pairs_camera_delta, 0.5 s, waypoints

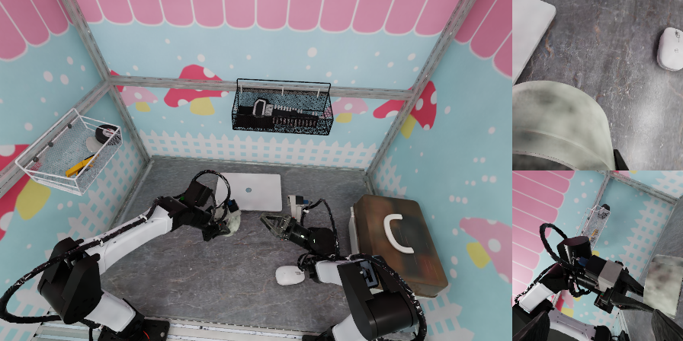R 26 147 716, -89 -43 12, -1 29 96, 84. L -103 205 794, 58 44 68, 34 63 -70, 18. Camera 874, 1 -67 -74

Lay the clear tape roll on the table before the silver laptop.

R: position x=+1 y=+16 z=-14 rotation rx=-23.9 ry=-3.6 rz=+9.9 grip=+1 | L: position x=-13 y=+28 z=+30 rotation rx=-9.5 ry=-22.5 rz=+8.1 grip=-18
